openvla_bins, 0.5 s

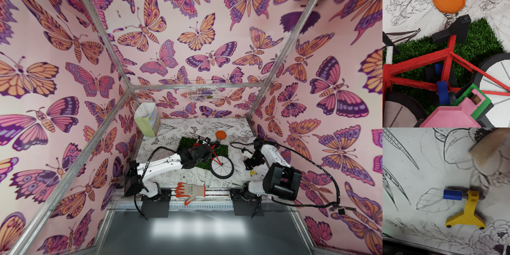R 446 289 790, 7 76 65, 91 -31 27, 80. L 92 165 728, 41 -2 91, 83 43 -36, 40. Camera 883, -2 -64 -77

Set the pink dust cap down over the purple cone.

140 132 131 115 142 127 221 128 128 128 128 128 128 0
